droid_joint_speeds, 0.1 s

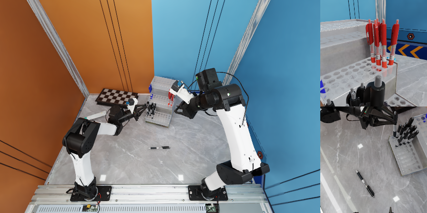R joints 19 87 125 -91 -24 -28, 264 -138 397, 36 56 -74, 83 -56 -3, 27. L joints -19 113 55 64 41 -2, 445 40 200, 51 -86 4, -86 -51 -3, 15. Camera -126 -55 878, 65 0 -76, 0 -100 0

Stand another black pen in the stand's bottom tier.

[0.00, 0.00, 0.00, 0.00, 0.00, 0.00, 0.71, 0.00, 0.10, 0.00, 0.09, 0.00, 0.00, 1.00]
